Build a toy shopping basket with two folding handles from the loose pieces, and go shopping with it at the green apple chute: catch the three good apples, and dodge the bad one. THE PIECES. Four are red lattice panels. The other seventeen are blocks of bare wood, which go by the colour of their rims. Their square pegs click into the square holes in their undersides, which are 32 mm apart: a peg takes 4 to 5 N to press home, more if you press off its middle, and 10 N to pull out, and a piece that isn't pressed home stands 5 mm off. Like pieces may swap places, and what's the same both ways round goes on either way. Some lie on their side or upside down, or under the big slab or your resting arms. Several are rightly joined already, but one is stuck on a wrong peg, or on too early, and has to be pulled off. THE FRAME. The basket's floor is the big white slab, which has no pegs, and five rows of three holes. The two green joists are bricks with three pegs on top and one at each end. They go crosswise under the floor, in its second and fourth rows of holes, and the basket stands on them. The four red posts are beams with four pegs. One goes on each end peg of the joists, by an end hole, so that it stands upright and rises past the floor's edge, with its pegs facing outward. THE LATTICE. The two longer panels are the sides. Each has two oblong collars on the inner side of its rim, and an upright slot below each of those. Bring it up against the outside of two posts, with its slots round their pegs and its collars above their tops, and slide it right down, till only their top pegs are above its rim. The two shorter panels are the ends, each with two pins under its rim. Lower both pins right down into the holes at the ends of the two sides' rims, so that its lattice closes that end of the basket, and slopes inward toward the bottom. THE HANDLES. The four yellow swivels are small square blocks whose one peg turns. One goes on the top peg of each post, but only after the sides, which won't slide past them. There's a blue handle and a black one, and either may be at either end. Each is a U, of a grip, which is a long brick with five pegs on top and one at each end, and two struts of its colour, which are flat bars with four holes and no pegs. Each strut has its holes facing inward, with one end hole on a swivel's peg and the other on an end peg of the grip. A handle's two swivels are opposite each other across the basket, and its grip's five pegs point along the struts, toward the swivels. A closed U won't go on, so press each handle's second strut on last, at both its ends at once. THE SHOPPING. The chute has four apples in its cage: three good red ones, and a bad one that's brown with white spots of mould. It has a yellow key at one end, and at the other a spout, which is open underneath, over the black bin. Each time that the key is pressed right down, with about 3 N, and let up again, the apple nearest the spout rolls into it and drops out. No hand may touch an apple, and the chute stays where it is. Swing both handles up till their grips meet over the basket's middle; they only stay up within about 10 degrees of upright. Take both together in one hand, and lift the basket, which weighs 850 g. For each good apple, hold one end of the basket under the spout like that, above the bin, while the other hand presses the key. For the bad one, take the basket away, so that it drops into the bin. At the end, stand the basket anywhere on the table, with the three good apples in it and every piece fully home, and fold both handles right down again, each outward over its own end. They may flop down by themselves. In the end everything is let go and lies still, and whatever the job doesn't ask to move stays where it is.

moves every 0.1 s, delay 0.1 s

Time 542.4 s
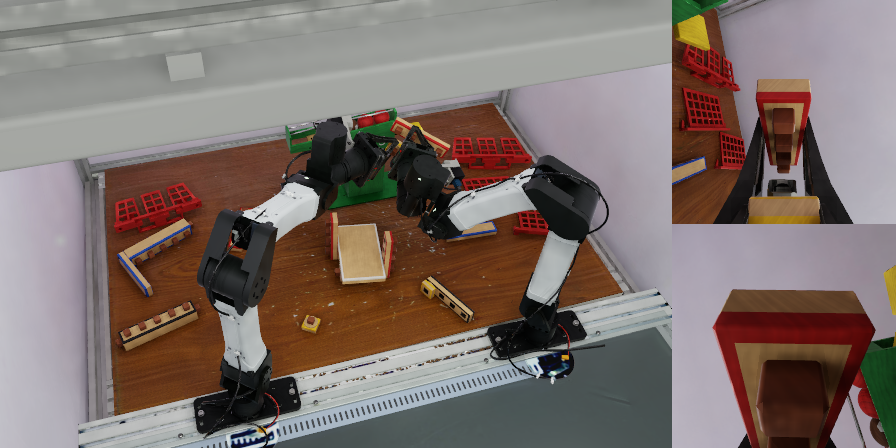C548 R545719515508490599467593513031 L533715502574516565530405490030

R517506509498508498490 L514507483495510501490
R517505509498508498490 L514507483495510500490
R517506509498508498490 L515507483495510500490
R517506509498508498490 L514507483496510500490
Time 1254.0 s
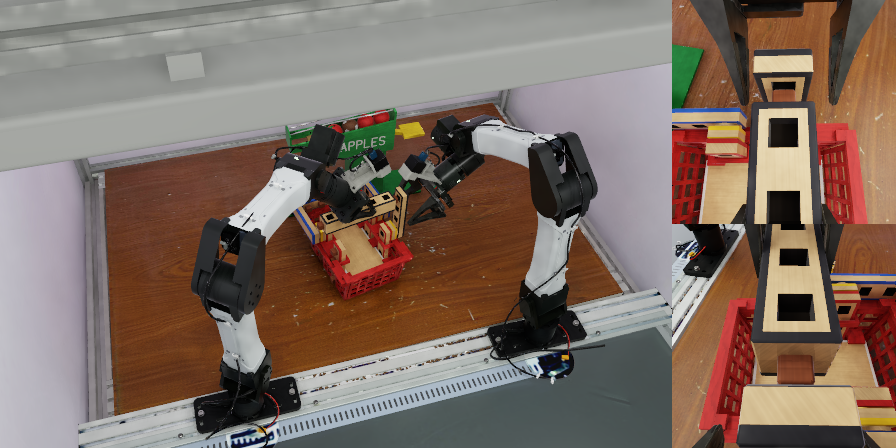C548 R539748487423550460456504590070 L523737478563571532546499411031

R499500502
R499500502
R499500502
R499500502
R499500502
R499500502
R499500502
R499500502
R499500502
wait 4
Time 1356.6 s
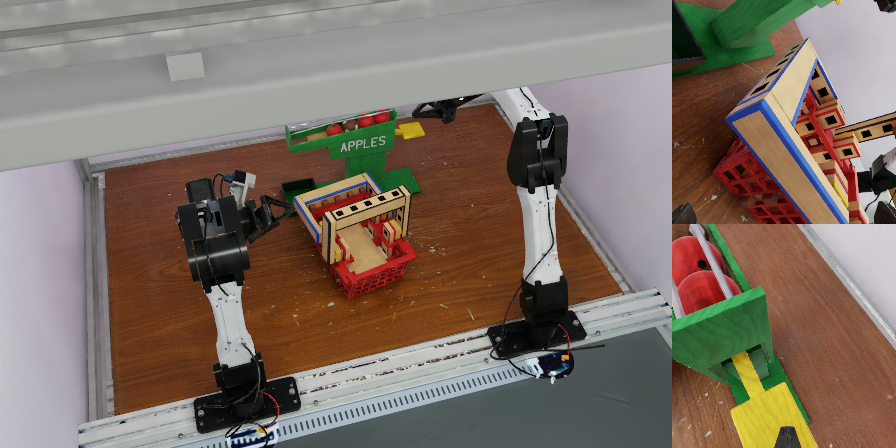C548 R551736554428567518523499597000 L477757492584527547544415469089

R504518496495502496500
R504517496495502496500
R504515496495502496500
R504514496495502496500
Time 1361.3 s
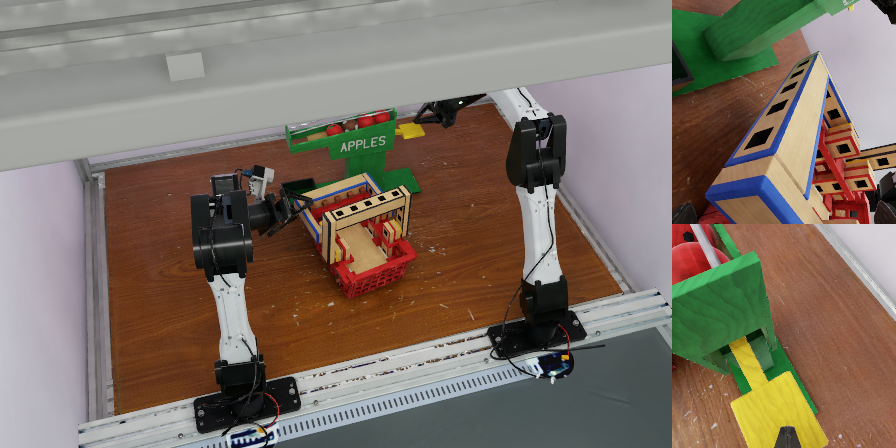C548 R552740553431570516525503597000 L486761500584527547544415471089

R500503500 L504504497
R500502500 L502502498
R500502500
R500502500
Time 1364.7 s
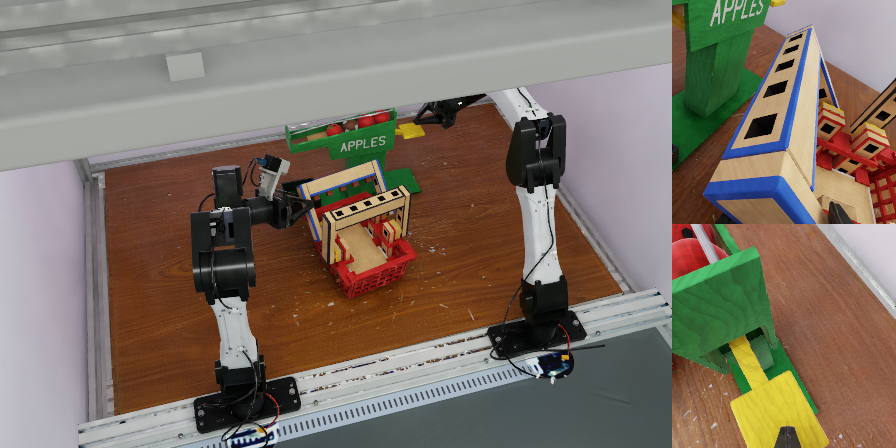C548 R552741553431570516525503597000 L489748494583526549556461427043

L513488483515508508500
L513489482515508508500
L513491482514508507500
L513492481514508507500
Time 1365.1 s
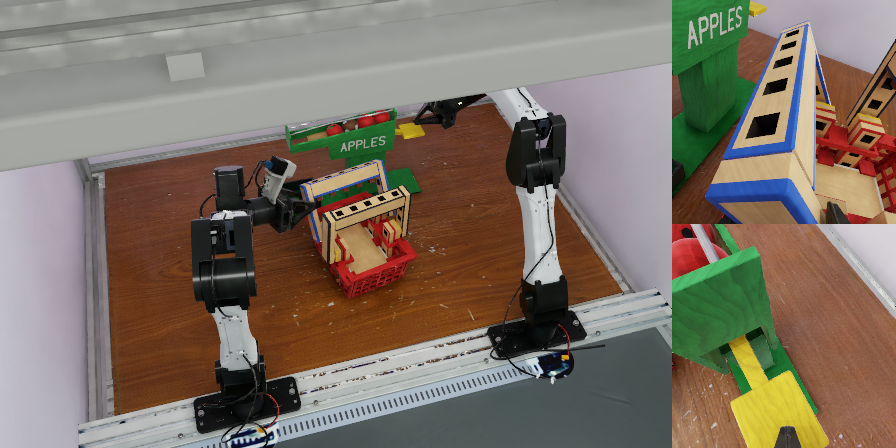C548 R552741553431570516525503597000 L491746490583526549555477420041

L512493482514508507506
L511492482514507507500
L509492486511506505500
L500500500500500500500
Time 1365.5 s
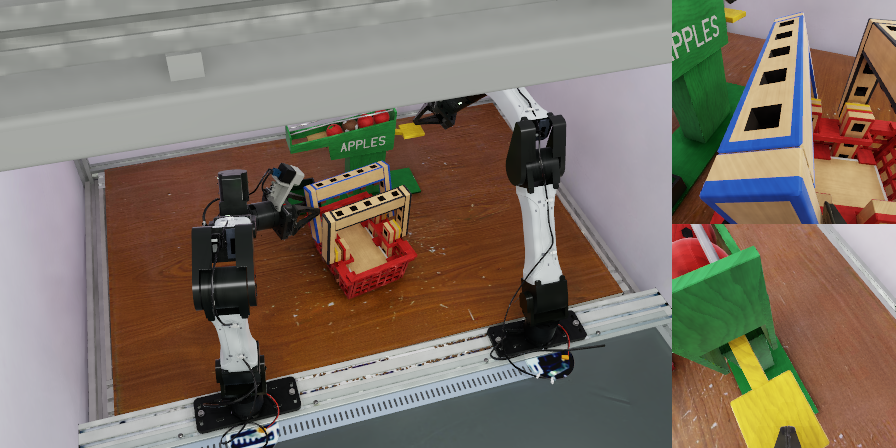C548 R552741553431570516525503597000 L494745486584526548552491415038

L500500500500500500500
hold
L500498500
L500498500
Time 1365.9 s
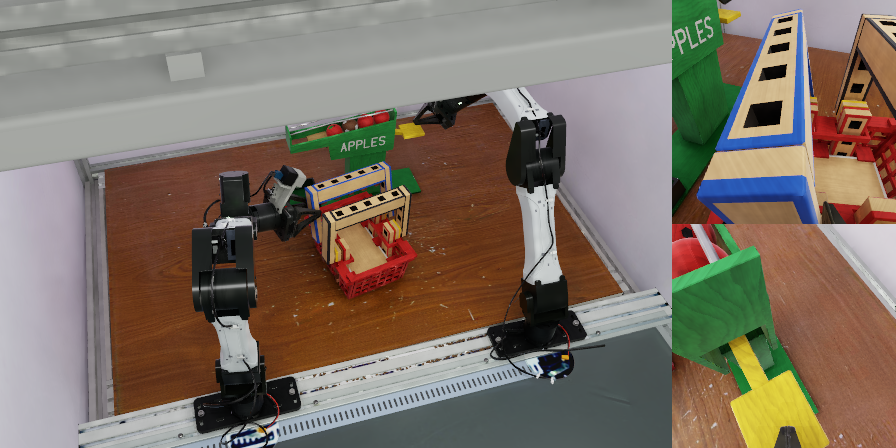C548 R552741553431570516525503597000 L494745486584526548551492414037

L501498498502501501500
L502497496504501502500
L503497494505502503500
L504497493506503503500
L505494492508504504500
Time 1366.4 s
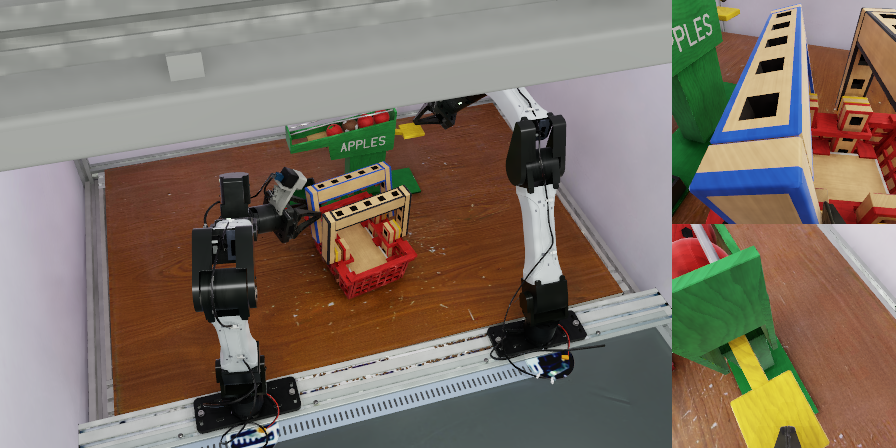C548 R552741553431570516525503597000 L494746485584526548551494414037

L506493490509504504500
L507493489509504504500
L507493489508504504500
L506493490508504504500
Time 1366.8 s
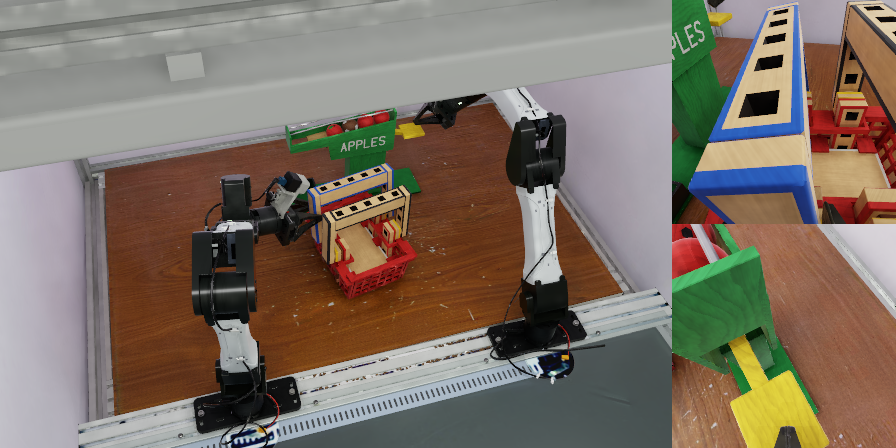C548 R552741553431570516525503597000 L495746483584526547549501413037

L506494491508504504500
L505494491507503503500
L505494492506503503500
L503494494504502502500
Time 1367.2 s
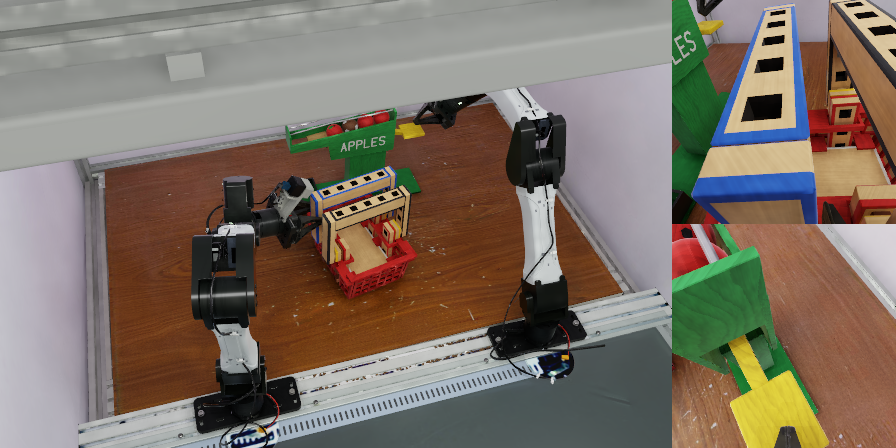C548 R552741553431570516525503597000 L496746482584526547546508412037

L502494496503502501500
L502495496
L502495496
L502495496
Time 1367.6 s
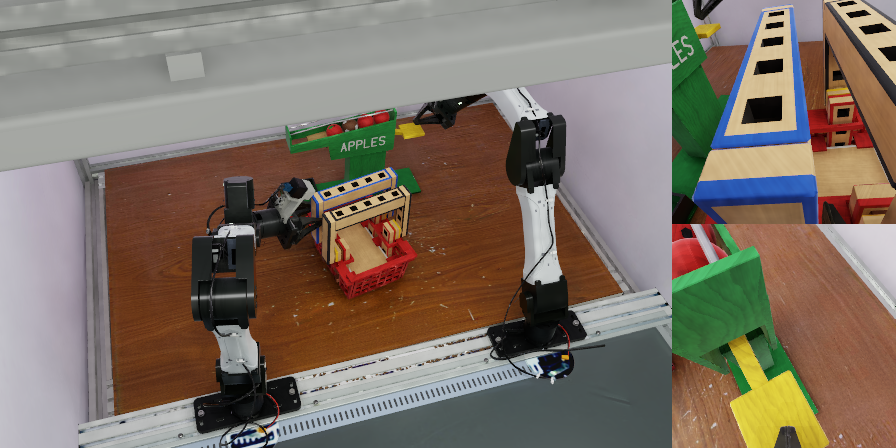C548 R552741553431570516525503597000 L497746481584526547545511412037

L502495496
L502495496
L502495496
L501496497
L501498498
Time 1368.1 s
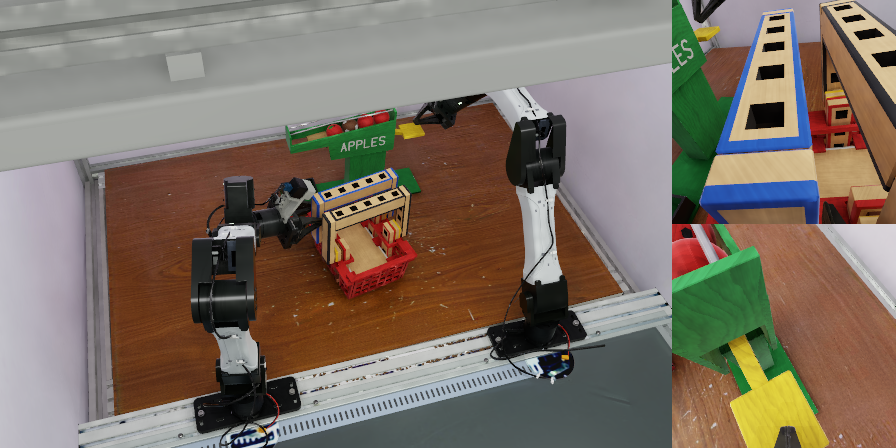C548 R552741553431570516525503597000 L497745481585526547545512412037

hold
hold
hold
hold
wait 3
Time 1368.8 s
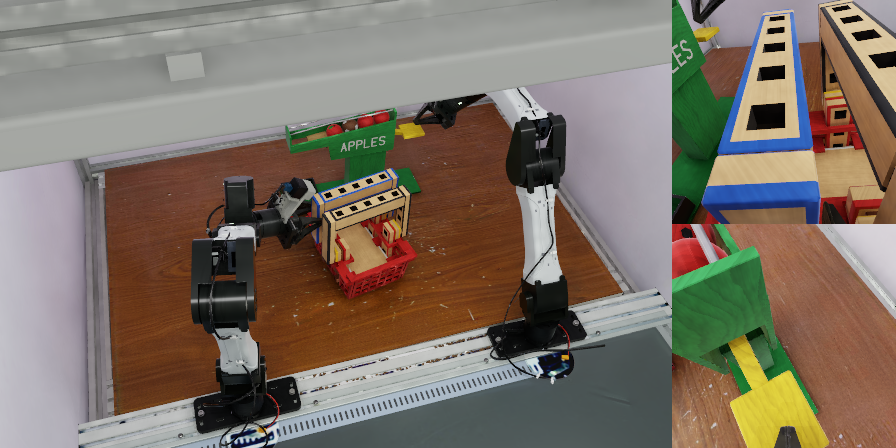C548 R552741553431570516525503597000 L497745481585526546545512411037

hold
L500499499500501500514
L500499500501500500508
hold
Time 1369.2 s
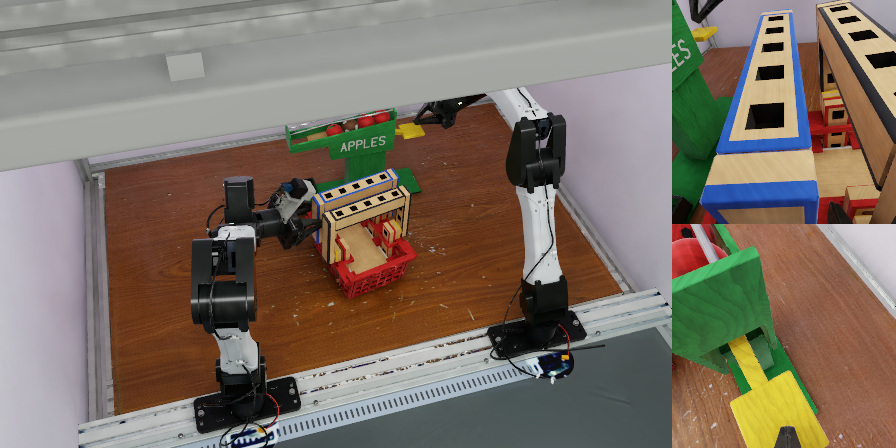C548 R552741553431570516525503597000 L497745480585526546544511411046

L500498501
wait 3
L492497498
L485495494
L475491489
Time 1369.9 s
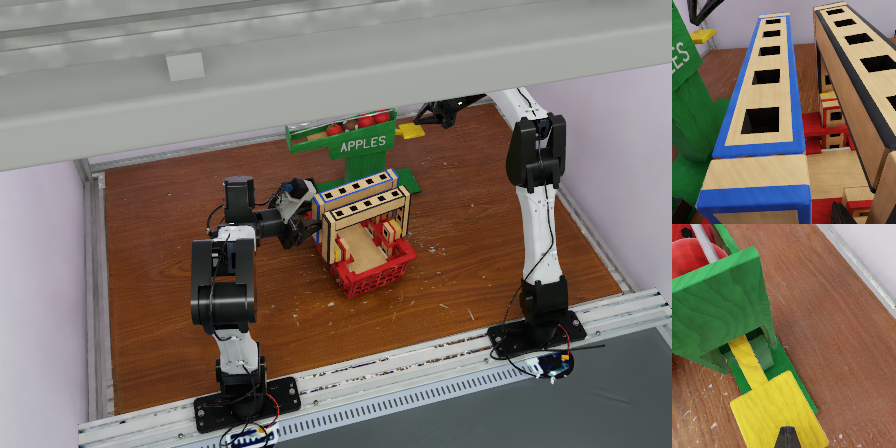C548 R552741553431570516525503597000 L497744480585526546544512411046

L467489485
L471473496498501501540
L479457507498502503540
L493447513494502506525
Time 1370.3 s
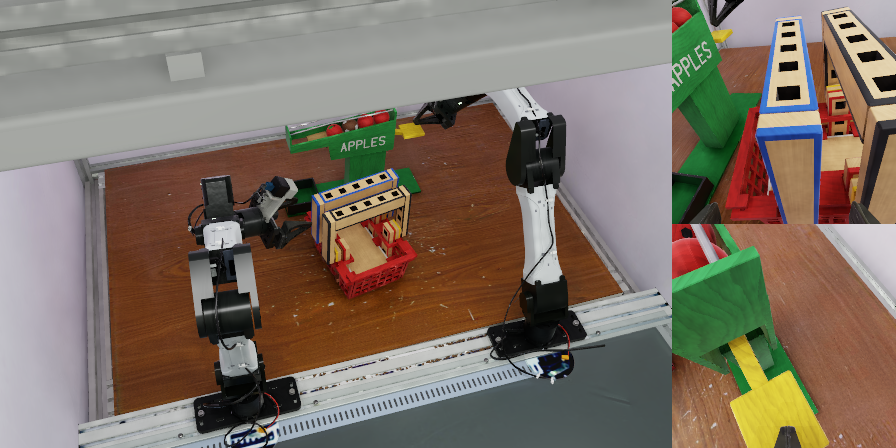C548 R552741553431570516525503597000 L487738479584526548546515412075

L502454513488501509505
L514473507481499513500
L522488503477498517500
L526504498476495520500
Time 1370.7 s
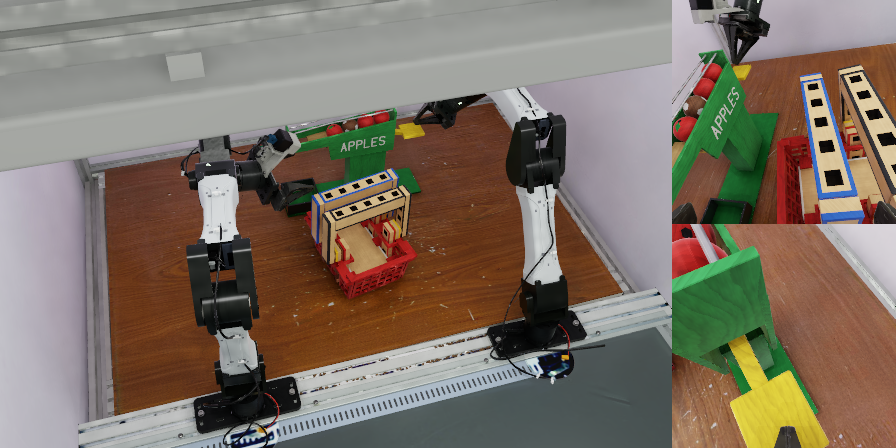C548 R552741553431570516525503597000 L490716484583533546541520411089

L525512498477493522500
L526520497480490524500
L527522499483488525500
L527524501488486524500
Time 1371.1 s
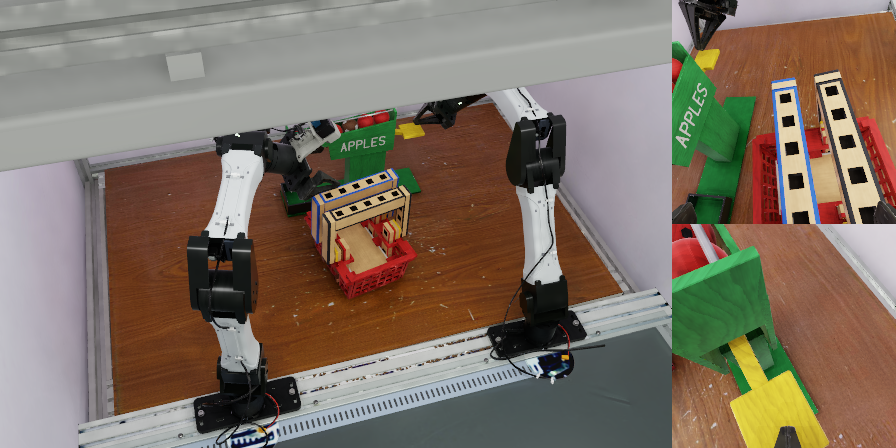C548 R552741553431570516525503597000 L504714482574555538536515408089

L522522504492485522500
L515520508496485519500
L508518511498487515500
L505515513500489511500
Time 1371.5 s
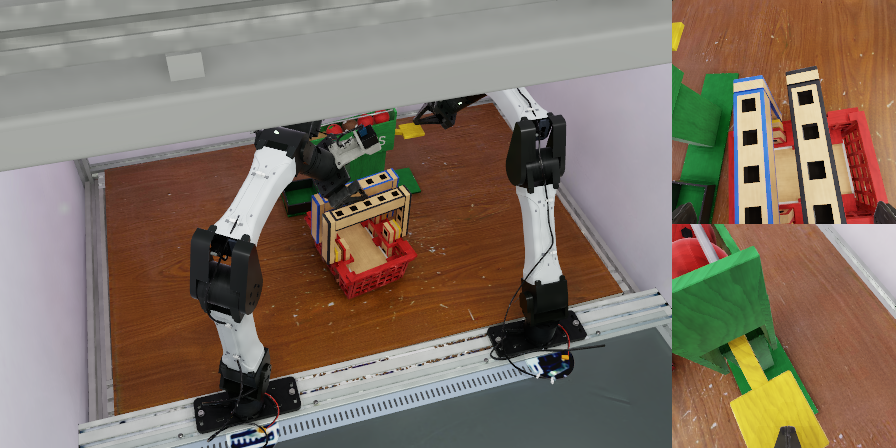C548 R552741553431570516525503597000 L516719479560570538537517409089

L503512513501490508500
L504510513502492506500
L502508513502493505500
L502510512502495504500
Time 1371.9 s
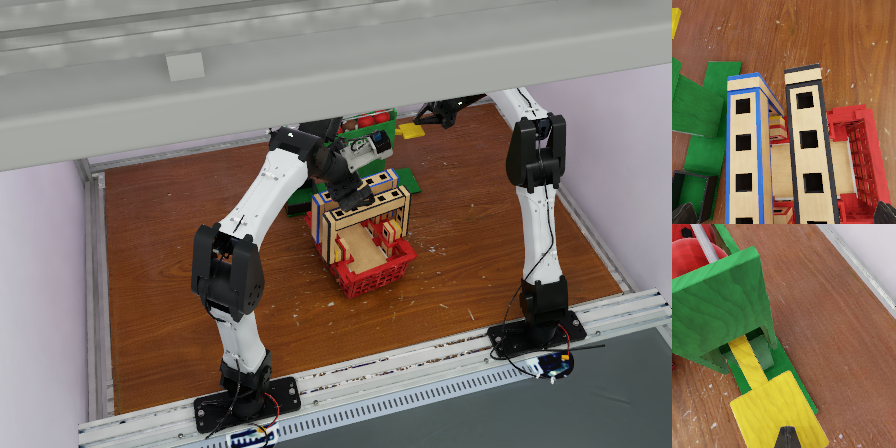C548 R552741553431570516525503597000 L519721479554574541540521411089

L502513511501495504500
L504514510501496504500
L505513510501497503500
L504511511501497503500
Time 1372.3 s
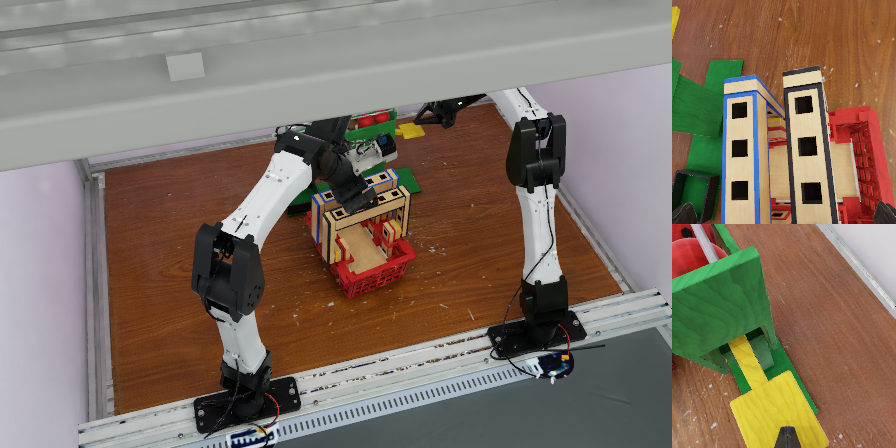C548 R552741553431570516525503597000 L521722479552574542540523411089

L501510511501496503500
L500509511501496502500
L498509510500496502500
L498508510500496502500
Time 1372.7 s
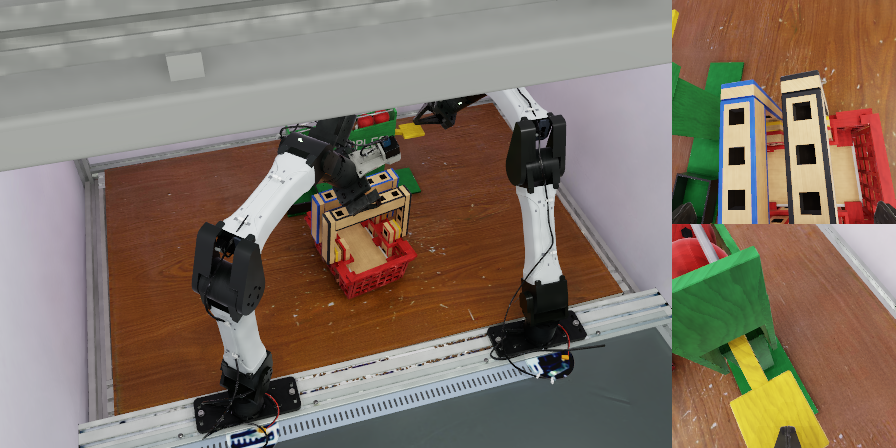C548 R552741553431570516525503597000 L522723479551574543540524411089

L498506509500497502500
L498506509500497502500
L498506509500497502500
L498506509500497502500
L498506509500497502500
L498505508500497502500
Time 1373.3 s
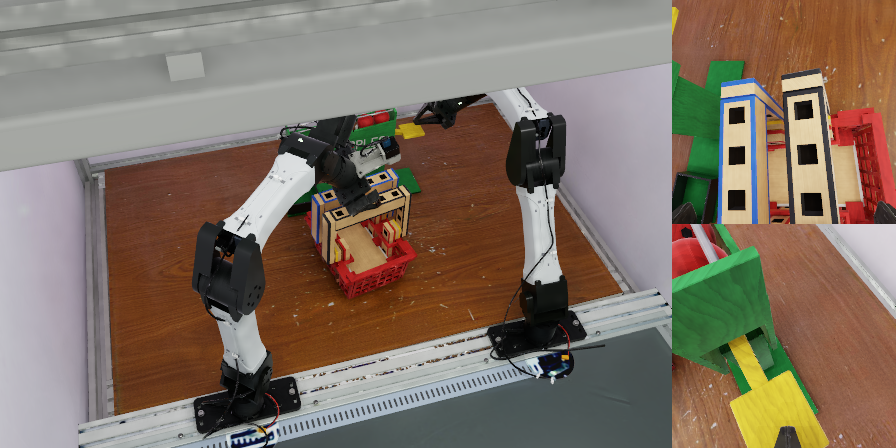C548 R552741553431570516525503597000 L522724480550575543540524412089

L499503506
L499499504
L499498503
L500498502
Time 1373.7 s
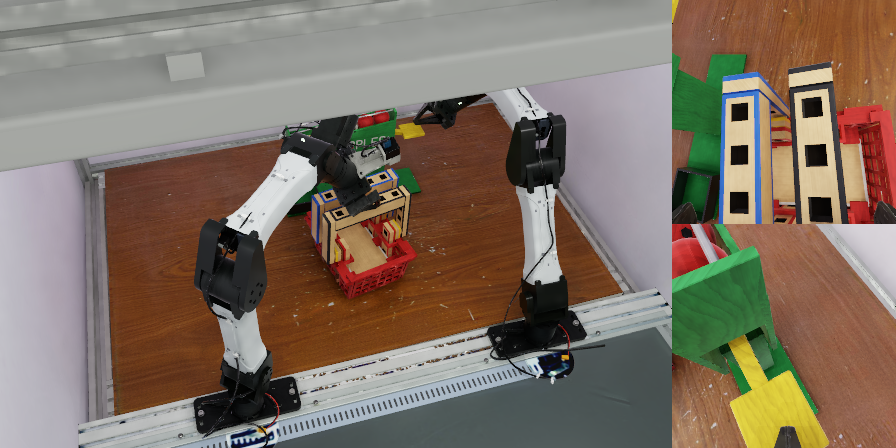C548 R552741553431570516525503597000 L521725481548576544541525412089

L500498502
L500498502
L500498502
L500498502
L500498501
L500498501
L500498501
L500498501
L500498501
L500498501
hold
L500499501499500498500
L500500502497500497500
L500502502495500496500
L500503501493500495500
L499504499491500495500
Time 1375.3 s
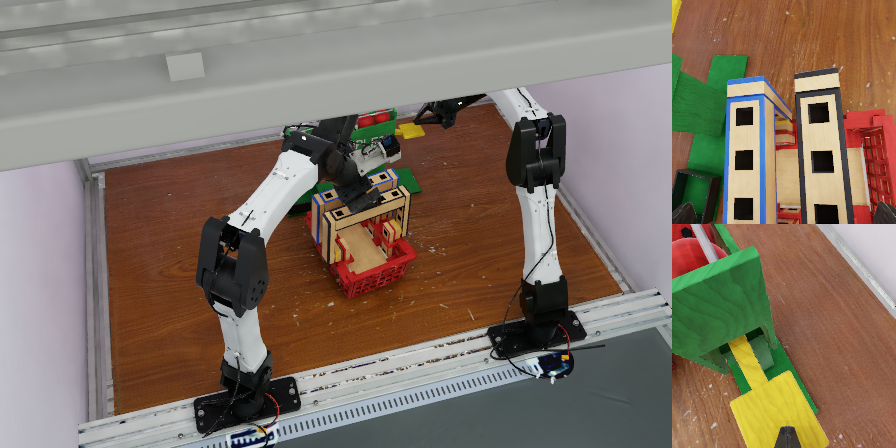C548 R552741553431570516525503597000 L522726483549575544543523412089

L499504498490501495500
L500505496489501495500
L499506495489502494500
L499507494488502494500
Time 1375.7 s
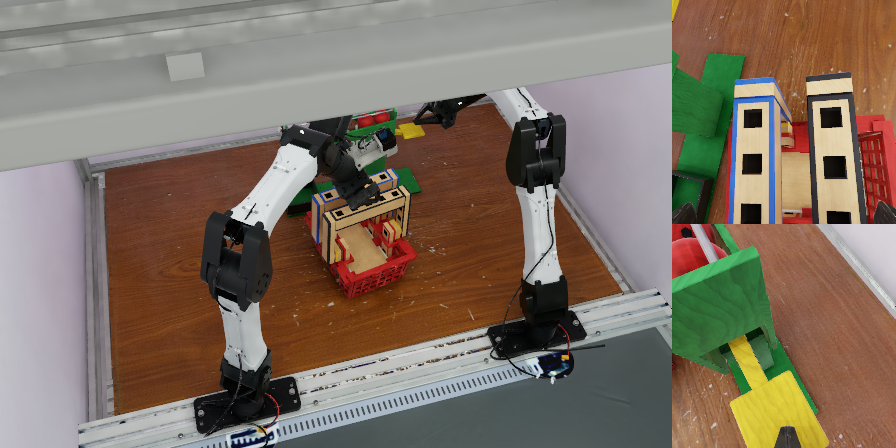C548 R552741553431570516525503597000 L521726485551576540544516412089

L499507494488502494500
L500506494489501494500
L500506493488501494500
L500505493488501494500
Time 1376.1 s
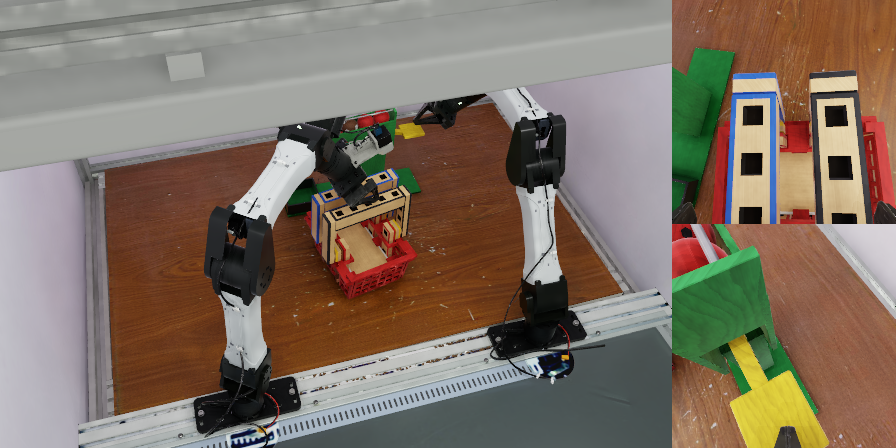C548 R552741553431570516525503597000 L521727486555577534545507411089

L500505494488501494500
L500506493488502494500
L500506493488502494500
L500506493488502494500
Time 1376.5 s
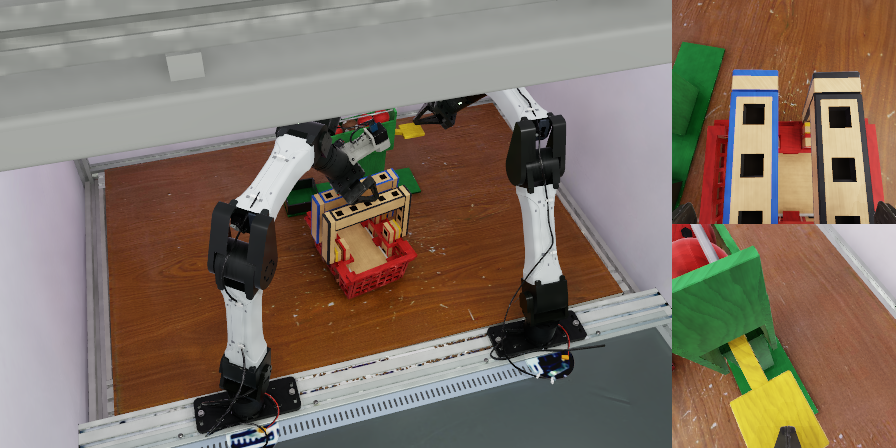C548 R552741553431570516525503597000 L520729487558577529546498411089

L500505493488501494500
L500505493488501494500
L500505493488501494500
L499504492489502494500
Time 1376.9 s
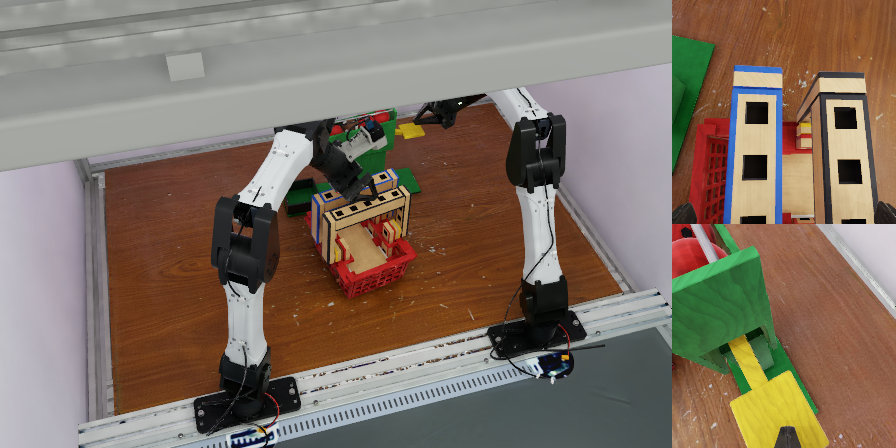C548 R552741553431570516525503597000 L520730488560576523547490412089

L499504492489502494500
L500503491490502495500
L501503492491502495500
L501502491493502496500
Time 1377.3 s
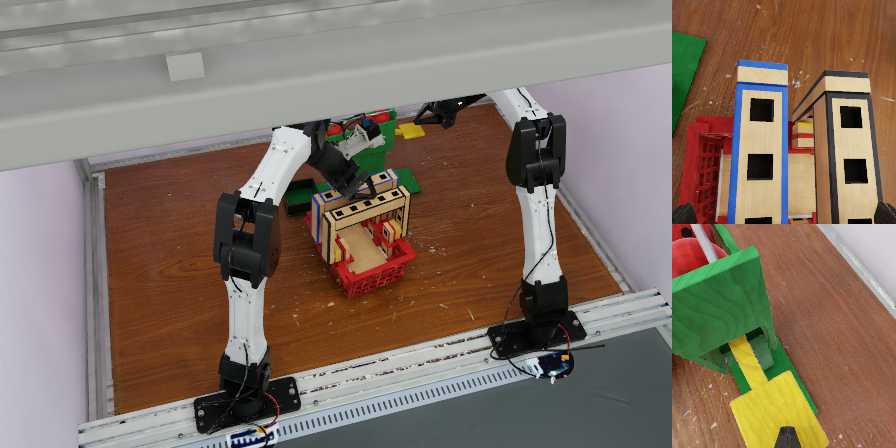C548 R552741553431570516525503597000 L519731488563575519546483413089

L501502491494501497500
L502501487495501497500
L505501483495501497500
L506501479495502498500
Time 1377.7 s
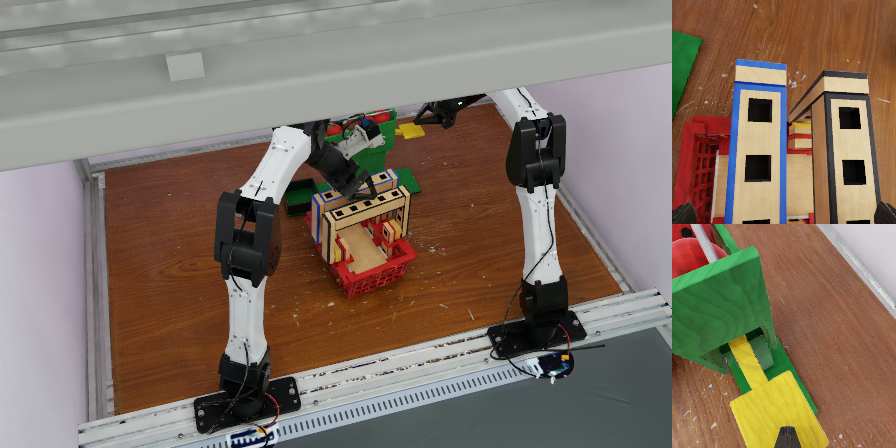C548 R552741553431570516525503597000 L520731488564575517546481414089

L507499477496502498500
L507495477498502497500
L507494479499502497500
L504495484
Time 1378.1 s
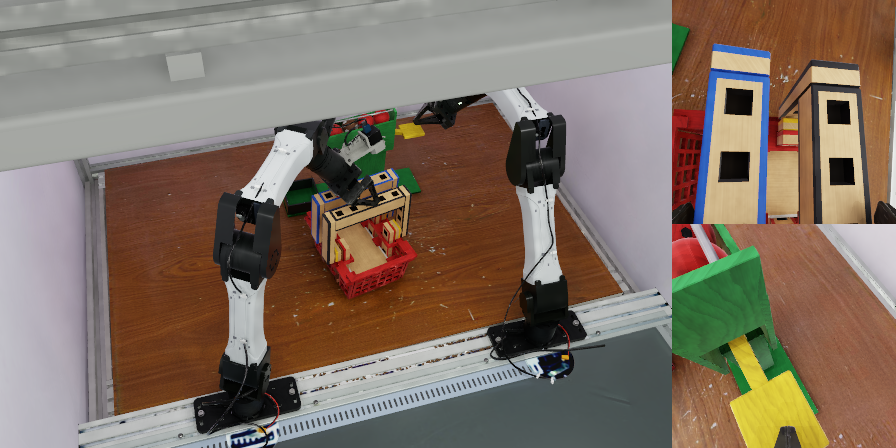C548 R552741553431570516525503597000 L521733485564576515547478414089

L503496487
L502497488500502499500
L502497488502502500500
L501497488504502501500
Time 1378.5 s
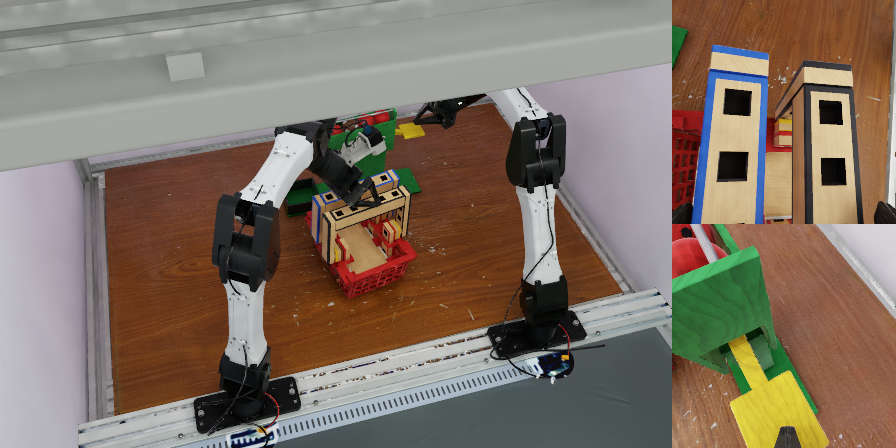C548 R552741553431570516525503597000 L521733485564575516547478414089

L501497488506502502500
L500497490507501503500
L499498492508501504500
L499499493508501504500
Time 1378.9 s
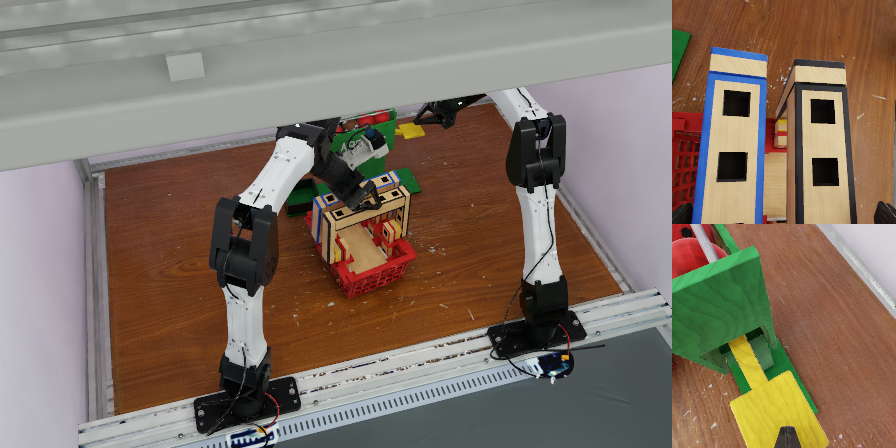C548 R552741553431570516525503597000 L522733484562576519547483413089

L498499493508501504500
L498499493509501504500
L498499494509502504500
L498499495509502504500
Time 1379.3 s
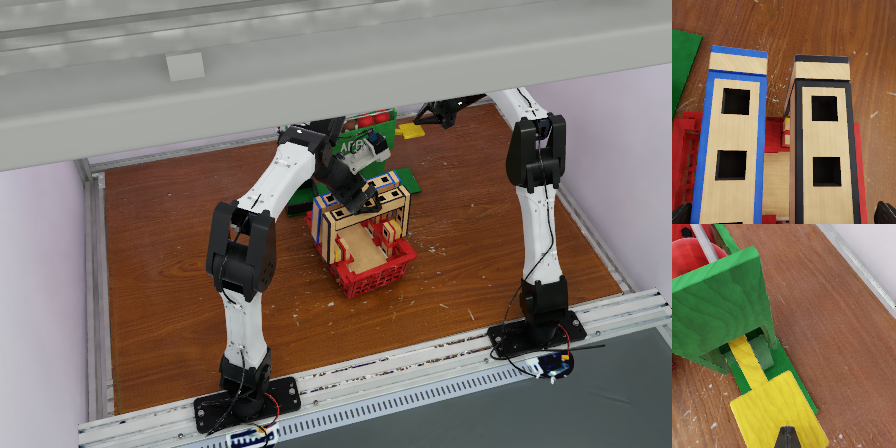C548 R552741553431570516525503597000 L522734483559577525548491413089

L498501496509502504500
L497507496506502503500
L497509497504502502500
L497509498503502501500
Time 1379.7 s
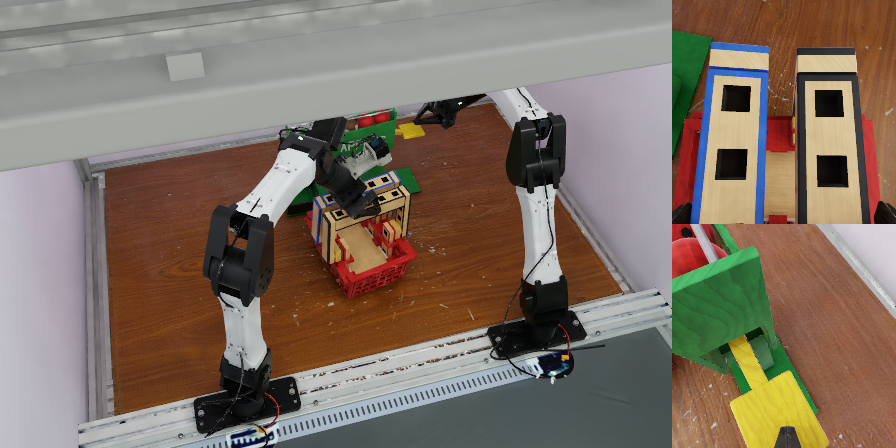C548 R552741553431570516525503597000 L521736484557577529548498412089

L497508498503502501500
L497508498
L496508498
L497506497
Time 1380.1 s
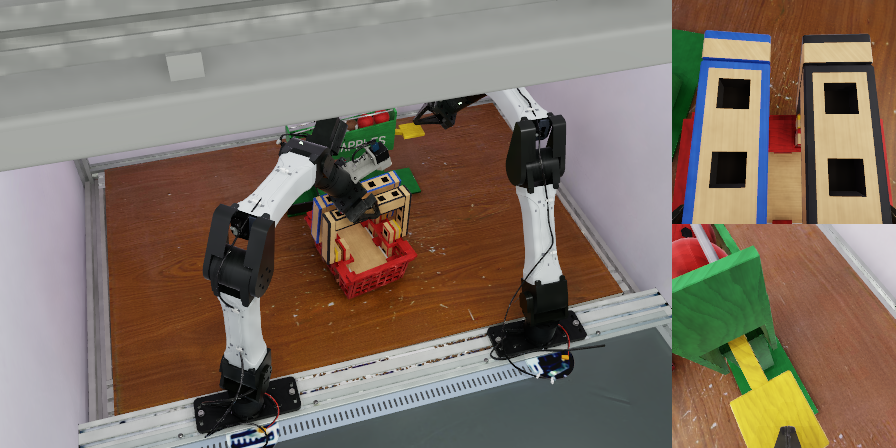C548 R552741553431570516525503597000 L521738484557577530547500412089

L497506497
L496507497
L496507497
L496506496
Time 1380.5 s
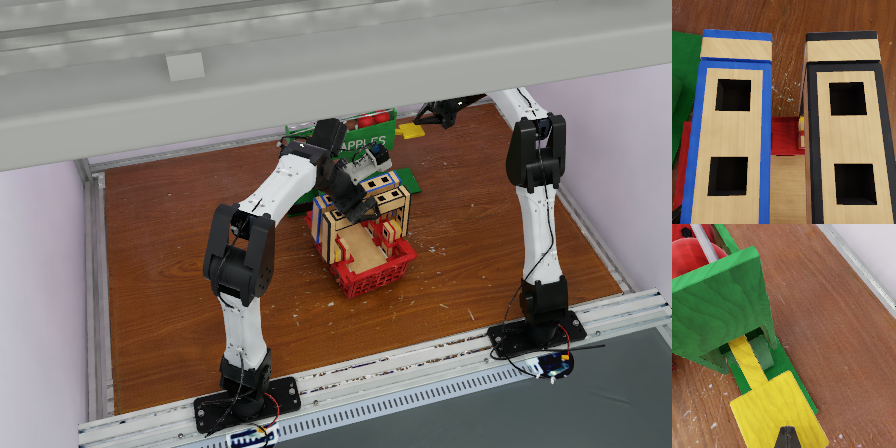C548 R552741553431570516525503597000 L522740485557576531546501411089

L496504496
L496504495
L496504495
L496505495
L496505495
L496505495
L496505495
L496505495
L496505495
L496505495
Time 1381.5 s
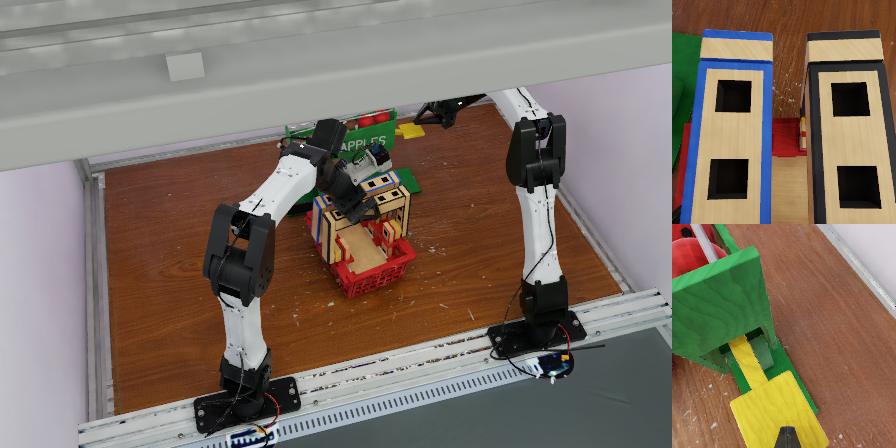C548 R552741553431570516525503597000 L522740485557576531546501411089

L496503495
L496503495
L497503496
L498503496
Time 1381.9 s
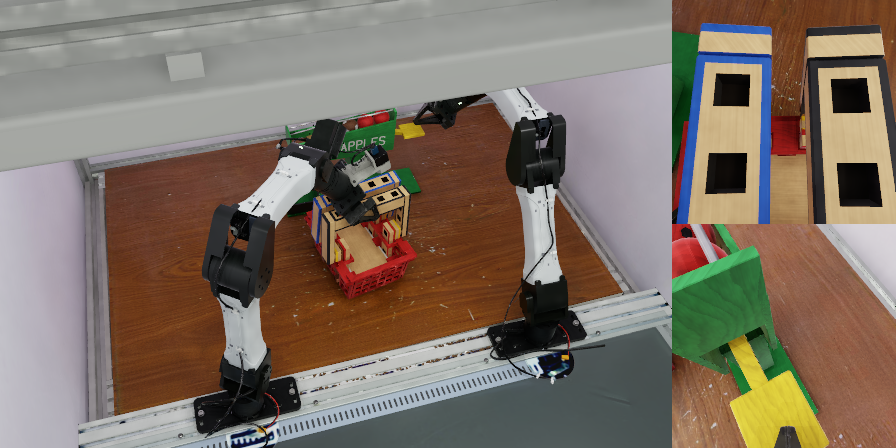C548 R552741553431570516525503597000 L521740485557576531546502411089

L498503496
L498503496
L498503496
L498503496
L498503496
L498503497
L498503497
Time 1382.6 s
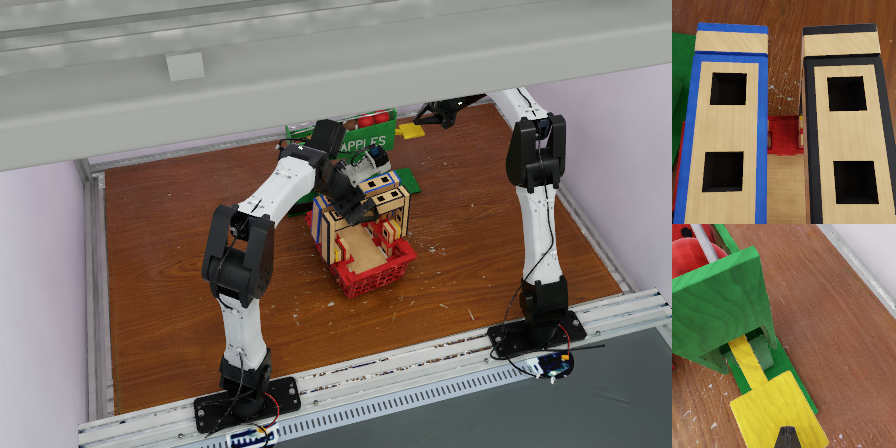C548 R552741553431570516525503597000 L521740484558576531545502411089

L498503498
L498503498
L498503498
L498503498
L498502498498500501493
L498503498498500501493
L498503498498499501486
L498503499499499501486
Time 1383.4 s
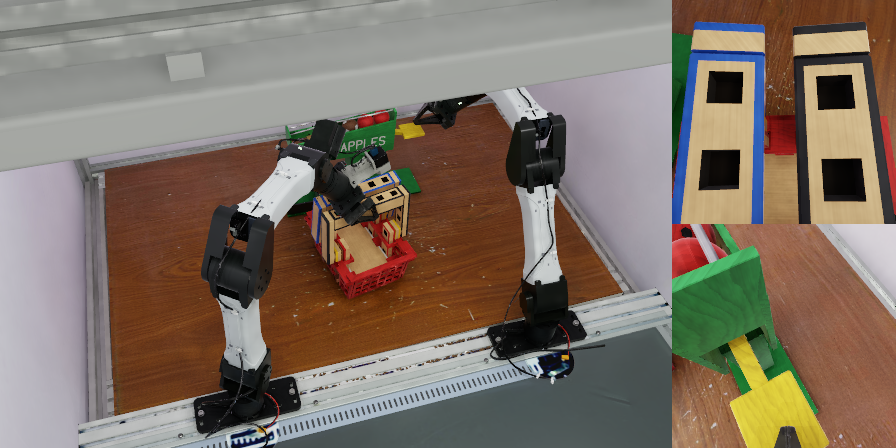C548 R552741553431570516525503597000 L521740484558575530545501411081

L498503499498499501486
L498503499498499501486
L499503498498500501486
L498503498498500501493
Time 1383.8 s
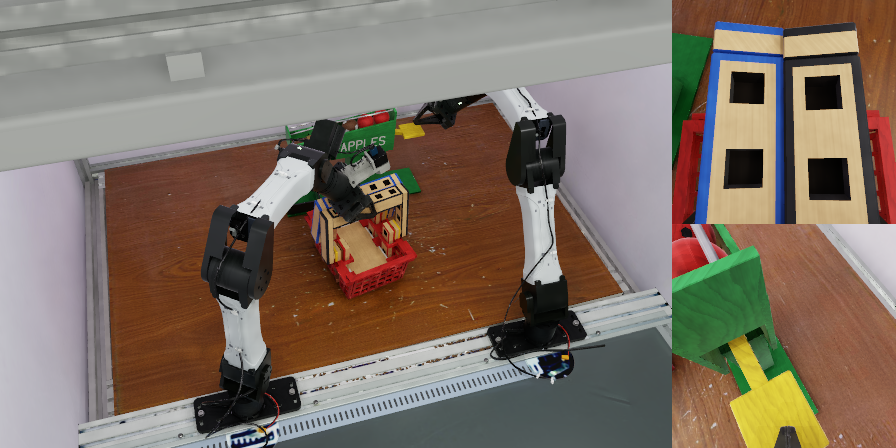C548 R552741553431570516525503597000 L521740484558575531545502411070

L498503498498500501493
L499503498498500501493
L499503498
L499503498
L499503498
L499503498
L498503499
L499503498
L499503498
L499503499
L499503499
L499503499
L499503499
L499503499
L499503499
L499503499
L499503499
L499502499
